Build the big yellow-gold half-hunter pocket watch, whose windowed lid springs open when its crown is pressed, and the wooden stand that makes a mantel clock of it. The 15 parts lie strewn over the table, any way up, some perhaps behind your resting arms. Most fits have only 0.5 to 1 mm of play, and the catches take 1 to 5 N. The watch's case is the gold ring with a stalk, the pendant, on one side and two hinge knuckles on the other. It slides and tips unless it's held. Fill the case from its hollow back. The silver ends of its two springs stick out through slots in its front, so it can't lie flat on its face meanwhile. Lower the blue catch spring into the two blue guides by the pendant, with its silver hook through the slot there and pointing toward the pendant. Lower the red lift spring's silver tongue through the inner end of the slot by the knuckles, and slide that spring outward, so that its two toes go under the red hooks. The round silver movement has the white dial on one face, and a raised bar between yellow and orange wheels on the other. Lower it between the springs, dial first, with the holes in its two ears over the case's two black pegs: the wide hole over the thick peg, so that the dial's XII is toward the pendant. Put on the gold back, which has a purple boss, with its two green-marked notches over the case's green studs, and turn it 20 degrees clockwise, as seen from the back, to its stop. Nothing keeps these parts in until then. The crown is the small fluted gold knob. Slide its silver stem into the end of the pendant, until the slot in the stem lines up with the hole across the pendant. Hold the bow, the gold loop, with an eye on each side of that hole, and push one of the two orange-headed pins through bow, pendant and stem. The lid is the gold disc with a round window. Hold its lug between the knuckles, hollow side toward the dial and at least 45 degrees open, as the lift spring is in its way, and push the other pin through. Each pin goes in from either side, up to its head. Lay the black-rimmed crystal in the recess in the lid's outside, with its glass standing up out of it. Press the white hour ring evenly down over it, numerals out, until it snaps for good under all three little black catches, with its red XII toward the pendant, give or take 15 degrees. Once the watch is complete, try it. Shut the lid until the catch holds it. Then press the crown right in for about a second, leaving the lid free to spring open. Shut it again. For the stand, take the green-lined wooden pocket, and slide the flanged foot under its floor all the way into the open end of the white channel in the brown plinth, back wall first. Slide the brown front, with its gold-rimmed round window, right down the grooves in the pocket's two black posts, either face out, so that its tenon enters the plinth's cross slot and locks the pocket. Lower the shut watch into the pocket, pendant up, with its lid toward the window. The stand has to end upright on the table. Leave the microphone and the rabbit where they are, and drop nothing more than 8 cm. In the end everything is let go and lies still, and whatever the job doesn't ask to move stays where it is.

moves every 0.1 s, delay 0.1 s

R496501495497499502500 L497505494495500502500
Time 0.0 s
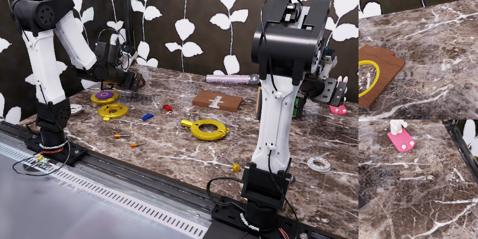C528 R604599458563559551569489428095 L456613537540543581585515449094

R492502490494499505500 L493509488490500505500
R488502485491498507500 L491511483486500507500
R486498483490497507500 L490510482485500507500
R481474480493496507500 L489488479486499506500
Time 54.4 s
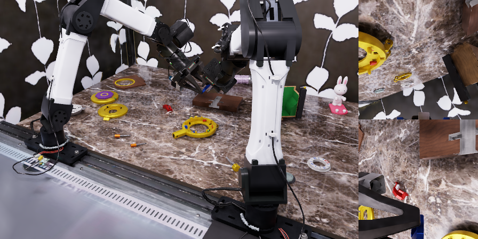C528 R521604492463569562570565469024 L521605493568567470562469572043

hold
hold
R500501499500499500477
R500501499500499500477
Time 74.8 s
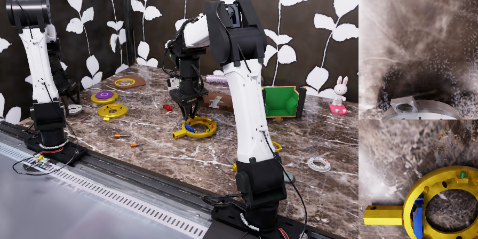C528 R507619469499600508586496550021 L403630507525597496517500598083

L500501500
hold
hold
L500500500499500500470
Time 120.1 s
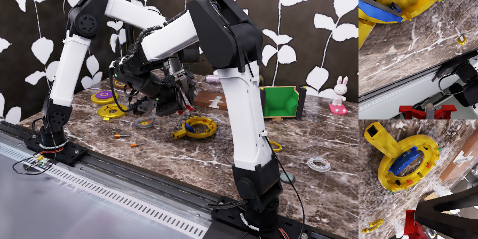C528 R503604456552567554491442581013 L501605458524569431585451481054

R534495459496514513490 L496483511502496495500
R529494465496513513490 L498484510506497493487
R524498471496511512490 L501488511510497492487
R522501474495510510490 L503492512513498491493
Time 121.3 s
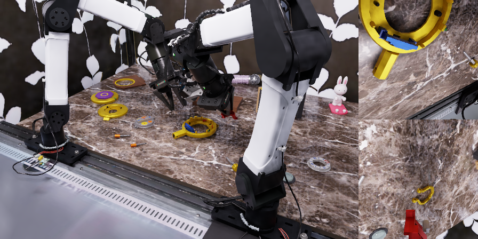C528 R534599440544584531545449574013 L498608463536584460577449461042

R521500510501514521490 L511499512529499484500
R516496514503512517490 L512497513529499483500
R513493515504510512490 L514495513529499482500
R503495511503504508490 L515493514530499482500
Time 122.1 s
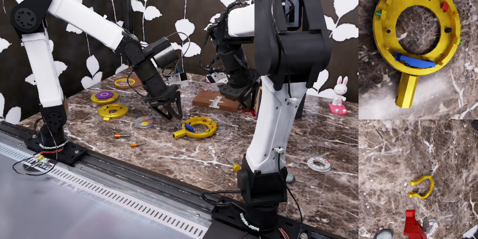C528 R547598443537590523568457559013 L496616462548588499565464434042

R493499502501499505490 L517484513530500479500
R495499501501499504490 L517482513530500478500
R496499501501499503490 L518480512530500477500
R498499501 L517479511529499477500
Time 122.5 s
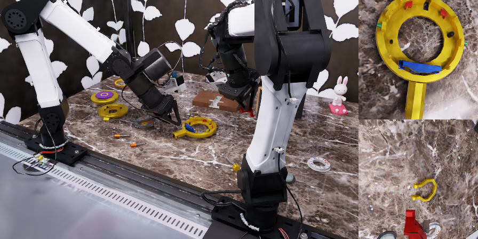C528 R546598444533591523569459560013 L495620462557580518558476422042

L518476510529499476500
L516478509524499479500
R501498500 L512482508519499482500
R501498500 L509486506514498486500
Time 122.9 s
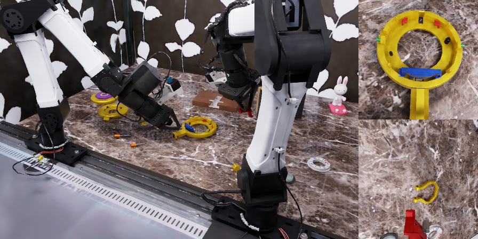C528 R545598444532592524569460560013 L496622462566568533553490416042

R501498499 L507488504511499488500
L507488502509499489500
L506489503507499490500
L506490502506499491500
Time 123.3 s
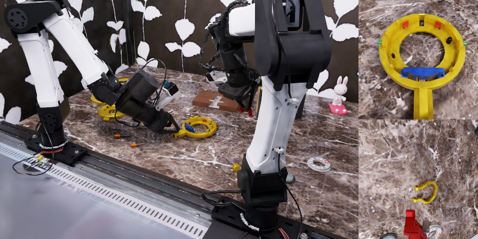C528 R545598444532592524569460560013 L495623462568562538551496414042

L505491501506499491500
L505491500506499491500
L505489501505499491500
L506486503503498491500
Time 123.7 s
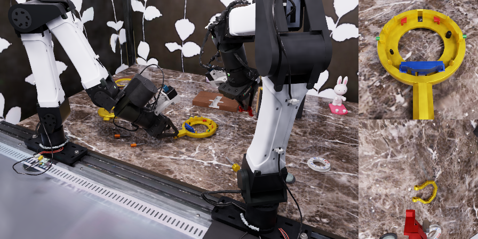C528 R545597444532592525569460560013 L494626462569561539549500413042

L508484504502498491500
L507485503502498491500
L507486503501498492500
L506486503501498492500
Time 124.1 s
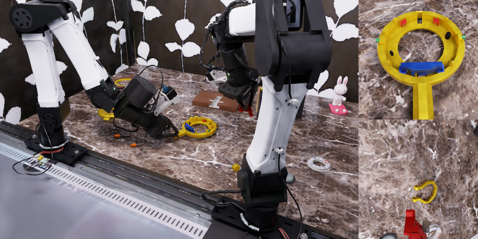C528 R545597444532592525569460560013 L495625462570559540549501413042

L505488502501498493500
L504490502501498494500
L503492501500499496500
L503495500
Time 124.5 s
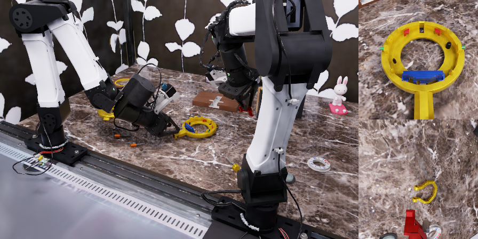C528 R545597444532592525569460560013 L495623462572555542551500414042

L501497499
L501497499
L501498499
hold
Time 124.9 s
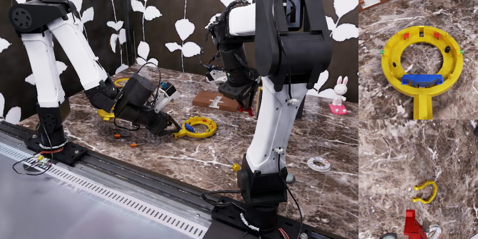C528 R545597444532592525569460560013 L496622462573554542551499414042

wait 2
L504500499499500498500
L507499499499500495500
L506506500499500496500
L504515501499501499500
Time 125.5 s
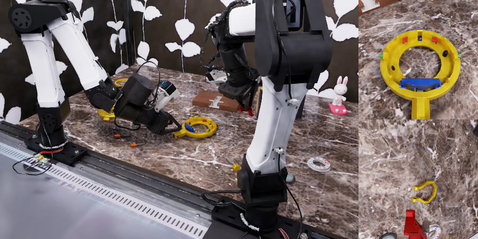C528 R545597444532591525569460560013 L497621462574552542551497414042

L500517501
L501516502
L503513502500501500500
L503511502
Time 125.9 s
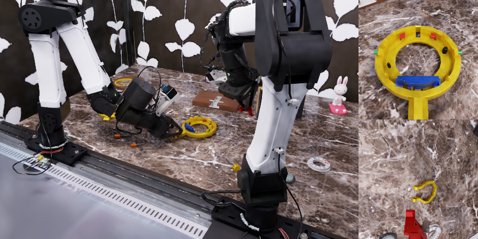C528 R545597444532591525569460560013 L498625462574552542551497414042

L501511503500501502500
L501510503
L501513504
L501515503500501503500
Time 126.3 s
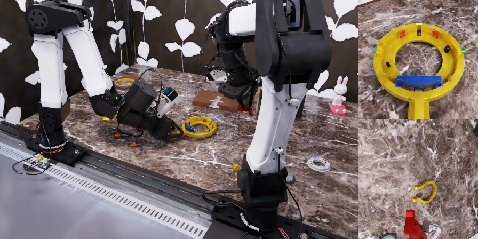C528 R545597444532591525569460560013 L498627463574552542551497414042

L501514503500501503500
L502509502
L502506502
L503504501
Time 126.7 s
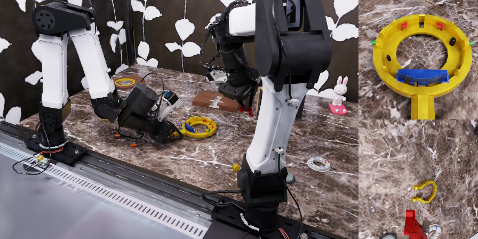C528 R545598444532591525569460560013 L498629463573554543552498414042

L503504501
L502504501
L502504501
L502503500
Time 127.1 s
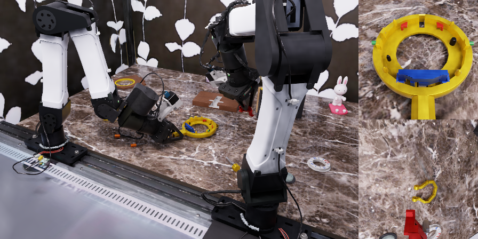C528 R545598444532591525569460560013 L498630464573554543551498414042

L502502500
L502500500
hold
hold
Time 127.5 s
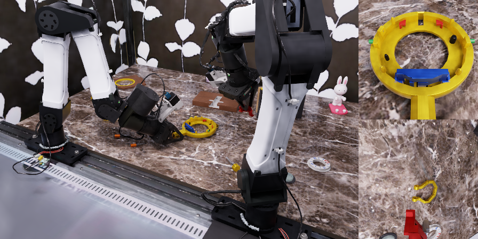C528 R545598444532591525569460560013 L498631464573554542551498414042

L501500500500500500466
L500500500500500500466
L500500500500500500482
L500500500500500500488
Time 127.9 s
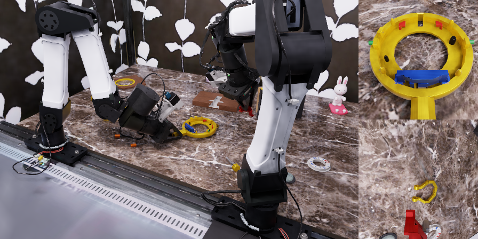C528 R545598444532591525569460560013 L499630464573554542550498414021

L500500500500500500488
L500500500500500500488
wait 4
R491505507498501506490 L495506499499500505490
R482509513496502512490 L490511498498500511490
R475514525493504517490 L490509499497500512490
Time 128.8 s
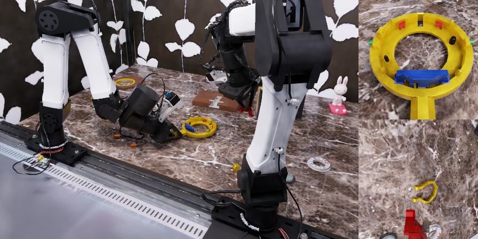C528 R545598444531592524570461560013 L499630464573554542550499414021

R472515535492506520490 L489506499495501513490
R476511531494506517490 L488506499496501512490
R476511529494506518490 L488505498495500512490
R474510529492506519490 L488504498495500512490
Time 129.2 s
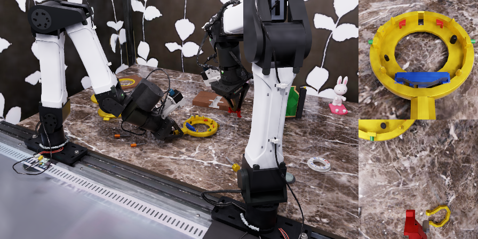C528 R539604454519597515576475560013 L499629464570559540550500414021

R477508527493506517490 L488505498495500511490
R475512528492506518490 L488504498495500511490
R474514526490506519490 L489503497495500512490
R476510523491506517490 L488504498496500511490
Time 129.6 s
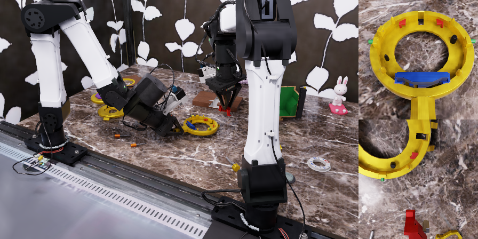C528 R534607463506599509581490557013 L500627464567564539550500414021

R479512524493506515490 L491501499496500508490
R481511519493505513490 L494499499497500505490
R482510521494505512490 L496497499497500503490
R486509517495504511490 L497497499
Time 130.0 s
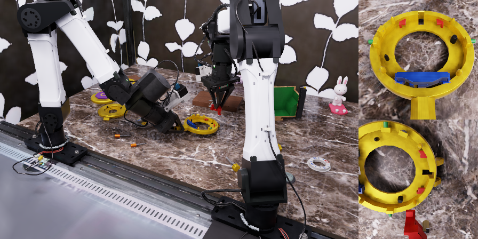C528 R529611472496600504584502554013 L500626464564567537550500414021

R488511510496503508490 L497498499
R491512505496502507490 L496498499
R491512506497502505490 L496499499
R492512507498502505490 L496499498
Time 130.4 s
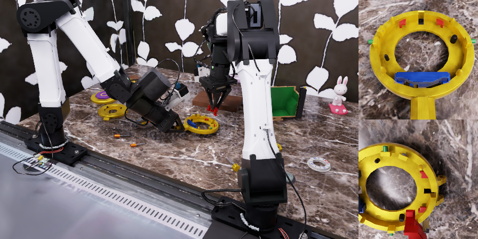C528 R527614475491600501585507552013 L500625464564568537550499414021

R492511508499502505490 L496499499
R492510509500501505490 L496499499
R491511510500501504490 L497500499
R492512509499501504490
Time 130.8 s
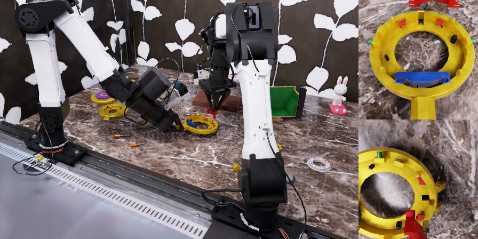C528 R527616476491600501585508552013 L499625464563569536550499413021

R492510508499501504490
R493506507500501504490
R493503507500501504490
R493502506500501504490
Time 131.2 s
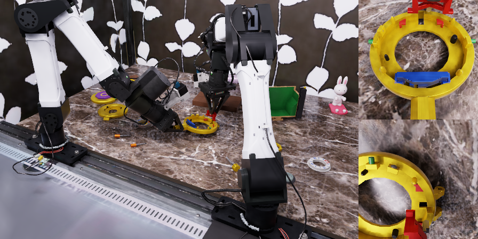C528 R526619476491600500585508552013 L499625464563569536550499414021

R493502505500501504490
R493502505500501504490
R494502504500501504490
R496502503
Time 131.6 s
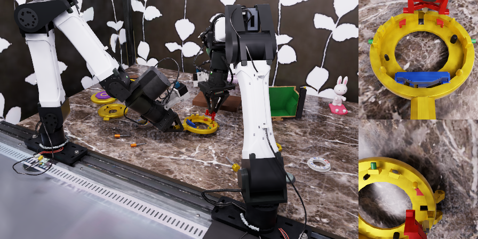C528 R526619477489599500585509551013 L499625464563569536550498414021

R497501501
hold
hold
hold
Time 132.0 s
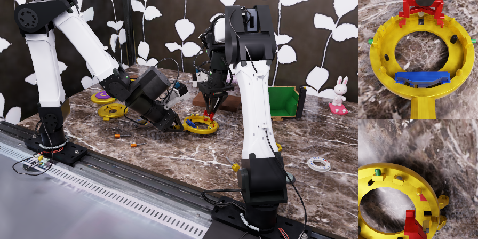C528 R525619478487599500585511551013 L499625464563569536550498414021

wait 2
R502502500499500499490
R503504500
R504507500498499499490
R504509498497499499490
R504507498
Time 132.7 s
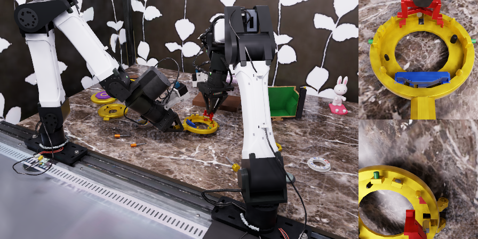C528 R524620478487599500585512551013 L499625464563569536550498414021

R504504498
R503501498
R503501498
R503501498
R503501498
R503501498
R503501498
R502501498
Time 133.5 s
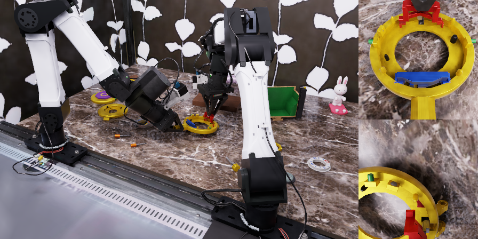C528 R525621478487599499585512551013 L499625464563569536550498414021

R502501498
R501501498
R501501498
hold
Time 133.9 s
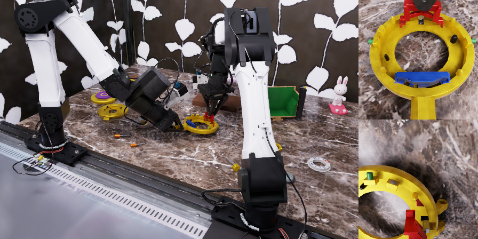C528 R525621478487599498585512551013 L499625464563569536550498414021

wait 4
R499502499
R498503499499499500490
R497504499
R497506499498499500490
R498506499
R498506499
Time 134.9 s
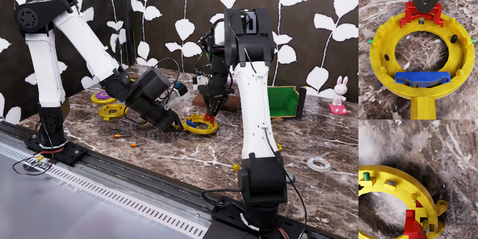C528 R525622478487599497585512551013 L499625464563569536550498414021

R498504499498500500490
R498504499
R498505499497500500490
R497505499
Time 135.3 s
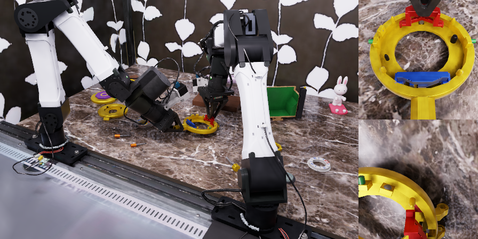C528 R525624478487599496585513551013 L499625464563569536550499414021

R496506498
R496507498
R497507498
R497507498
R497507498
R497507498
R497507498
R497507498
R497507498
R497507498
R497507498
R497506498
R497505498
R496504498
R495503497
R495502497
R495501497
R495502497
R495503497
R495504497
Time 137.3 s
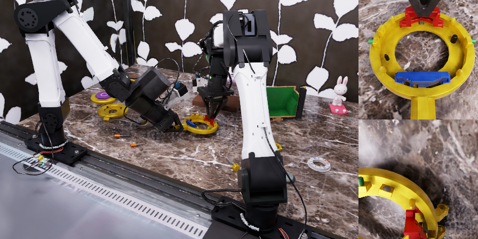C528 R525624478488599495585513551013 L499625464563569536550499414021

R495505497
R495506497498500500490
R495507497
R495507497
R495507497
R495507497
R495507497
R495507497
R495507497
R495507497
R495507497
R497507498
R500507499
R501507500
R502507501
R504507501
R505507502
R506507503
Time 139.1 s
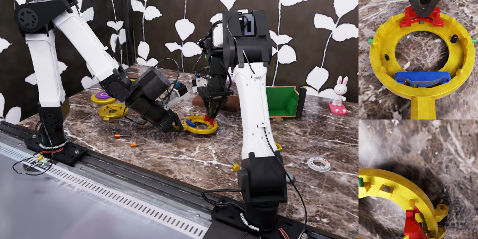C528 R525624478488599495585513551013 L499625464563569536551498414021

R506507503499500501490
R507507504
R508507505
R508507505
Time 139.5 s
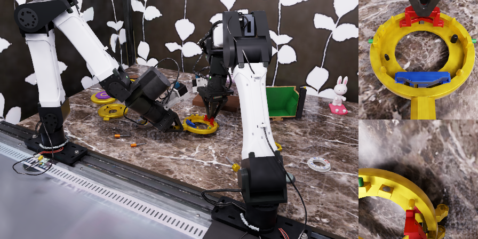C528 R525624478488599494585514551013 L499625464563569536551498414021

R508507504
R508507504
R508507505
R508507505
R508507504
R508507504
R508507504
R506506504
R504506503
R503506502
R502505502
R502505501
R502504501
R501504500
R500503500
R499503499
R498503499
R498502498
R497502498
R496501497
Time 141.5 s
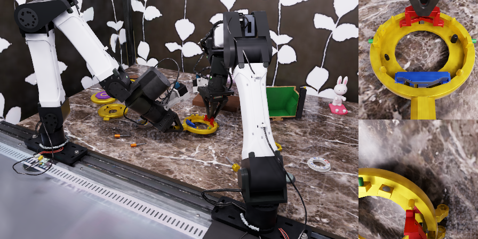C528 R525624478486599494585515550013 L499625464563569536551499414021

R495501496
R495502497
R495503497
R495504497
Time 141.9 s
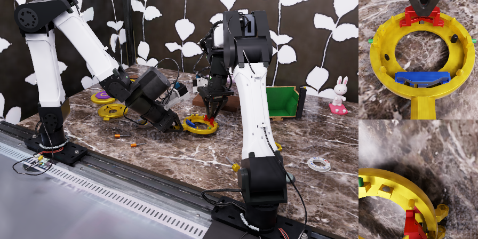C528 R525624478487599494585514550013 L499625464563569536550499414021

R495505497
R495506497
R495507497499499499490
R495507497
R495507497
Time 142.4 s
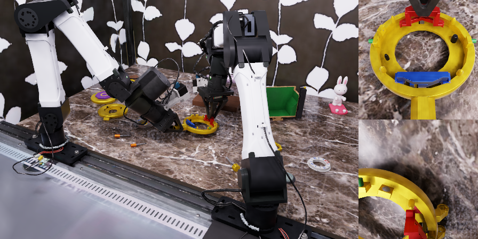C528 R525624478487599495586514550013 L499625464563569536550499414021

R495507497
R495507497
R495507497
R495507497
R495507497
R495507497
R497507498
R499507499
R501507499
R502507500499500500490
R504507501
R505507502
R507507503
R508507503
R508507504
R510508505
R511508506500500500490
R512507506
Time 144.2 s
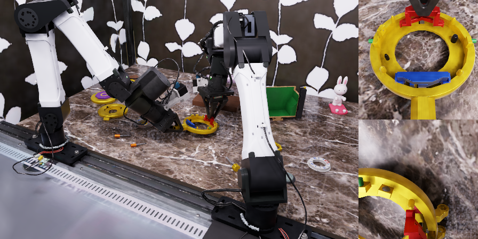C528 R525624478486599494585515550013 L499625464563569536550499414021

R511507506
R511507506
R511507506
R511507506
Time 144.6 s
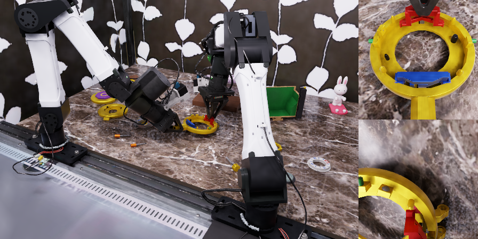C528 R525624478485599493585516550013 L499625464563569536550499414021

R511507506
R511507506
R511507506
R511507506
R509507505
R507506505502499498490
R506506504502499498490
R505506504502499497490
R504506502
R504505501
R504505501
R503504500
R502504500
R501504499
R501503499
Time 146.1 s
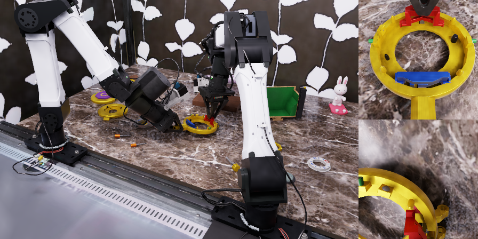C528 R525624478485599494585516550013 L499625464563569536550499414021

R500503499
R499503499
R498502498
R497502498
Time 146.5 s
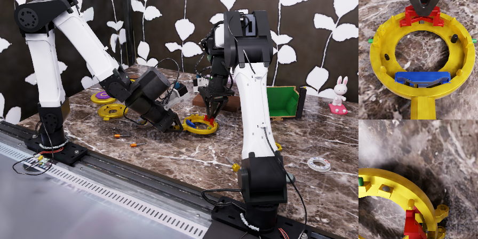C528 R525624478486599494585515550013 L499625464563569536550499414021

R496502497
R495501497
R495501496
R495502496
